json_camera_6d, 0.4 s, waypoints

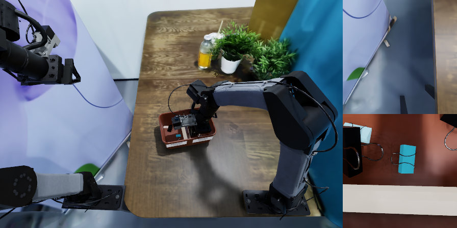R 91 77 722, -27 62 74, -18 -79 59, 21. L -319 -103 497, 6 9 99, 100 -1 -6, 89. Camera 667, -4 -55 -84
{"right": {"position": [0.091, 0.077, 0.722], "rotation": [-0.946, -0.020, -0.323, -0.185, -0.786, 0.590], "gripper": 0.021}, "left": {"position": [-0.319, -0.103, 0.497], "rotation": [-0.008, -0.996, 0.087, 0.998, -0.013, -0.057], "gripper": 0.089}}

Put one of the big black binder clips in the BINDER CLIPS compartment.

{"right": {"position": [0.091, 0.078, 0.722], "rotation": [-0.946, -0.020, -0.323, -0.185, -0.786, 0.589], "gripper": 0.013}, "left": {"position": [-0.319, -0.104, 0.497], "rotation": [-0.007, -0.996, 0.086, 0.998, -0.012, -0.058], "gripper": 0.089}}
